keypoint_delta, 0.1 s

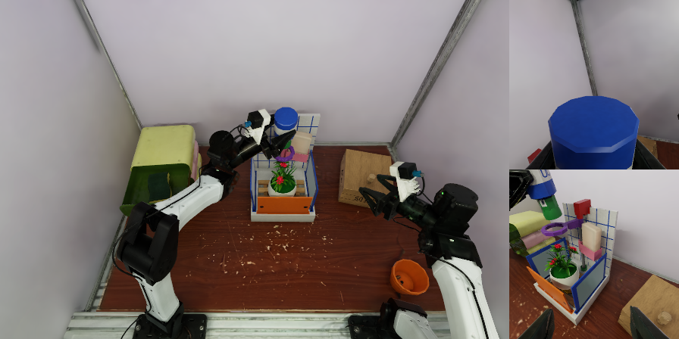R 311 577 414, -57 22 80, 82 1 58, 68. L 75 475 543, 85 -28 44, 50 18 -85, 60. Camera 883, -1 78 63, 100 1 0

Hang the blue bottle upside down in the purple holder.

R500500500496500497504500503 L501507498494499508506503489
